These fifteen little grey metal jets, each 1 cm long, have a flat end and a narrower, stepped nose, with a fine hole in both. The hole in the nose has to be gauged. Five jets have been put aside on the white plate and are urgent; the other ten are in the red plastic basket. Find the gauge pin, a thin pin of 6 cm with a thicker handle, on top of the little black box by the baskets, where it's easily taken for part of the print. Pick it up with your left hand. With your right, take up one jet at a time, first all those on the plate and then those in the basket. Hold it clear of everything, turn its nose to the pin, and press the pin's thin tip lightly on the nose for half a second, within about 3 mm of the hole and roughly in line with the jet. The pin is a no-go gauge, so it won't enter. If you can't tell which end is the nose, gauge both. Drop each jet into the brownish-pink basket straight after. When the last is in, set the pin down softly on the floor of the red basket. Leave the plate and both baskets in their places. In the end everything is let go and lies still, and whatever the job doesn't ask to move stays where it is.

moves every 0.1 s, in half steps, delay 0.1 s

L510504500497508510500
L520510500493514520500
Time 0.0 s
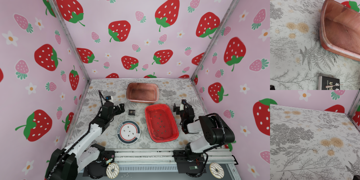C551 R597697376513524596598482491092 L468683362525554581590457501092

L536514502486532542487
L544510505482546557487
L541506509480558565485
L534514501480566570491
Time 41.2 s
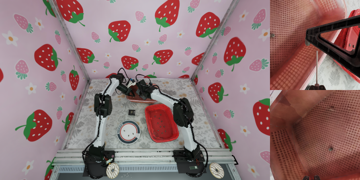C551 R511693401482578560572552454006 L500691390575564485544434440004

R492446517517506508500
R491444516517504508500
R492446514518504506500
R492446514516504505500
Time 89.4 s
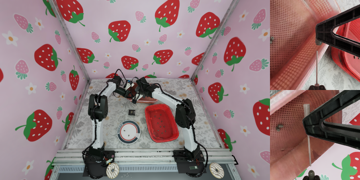C551 R506685398471575560425444534006 L498691387581558495540438433004

R500504500
R500504500
R500504500
R500504500
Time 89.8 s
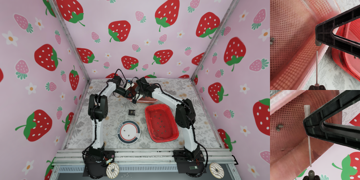C551 R506685398471575560425444534005 L498691387581558495540438432004

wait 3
L503498500
L503496500
R500504500 L505496504502500497497
R500504500 L506496505
R500504500 L508494509507502498497
R500504500 L510494510508502496497
L510494507507502498497
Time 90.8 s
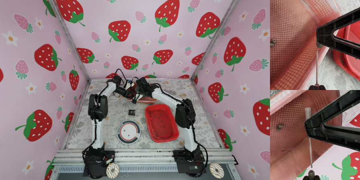C551 R506685398471575560424444534005 L498691388582558496539439431004

L510494507
L508496503
L508496503
L508496503
L508496503
L508496503
L508496503
L505496504
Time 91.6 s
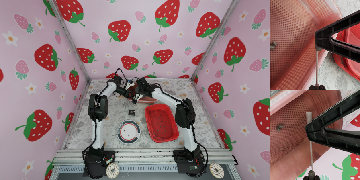C551 R507685398472575560424444534005 L499691389582558496539440430004

L503496502
L502496504
L500496503
L500496503
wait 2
R501502498 L494500495494498501497
